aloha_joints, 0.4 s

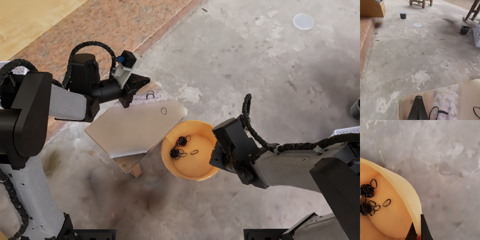R joints 33 92 24 2 4 51, 235 -116 111, 38 16 -91, -27 -93 -27, 3. L joints -4 119 49 35 49 24, 431 96 191, 49 -79 -37, -84 -54 4, 0. Camera 0 -1 862, 42 0 -91, 0 -100 0
[-0.072, 2.076, 0.859, 0.619, 0.851, 0.426, 0.00, 0.576, 1.610, 0.412, 0.038, 0.078, 0.885, 0.04]

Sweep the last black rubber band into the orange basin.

[-0.072, 2.078, 0.864, 0.630, 0.851, 0.426, 0.00, 0.560, 1.625, 0.424, 0.047, 0.068, 0.858, 0.00]
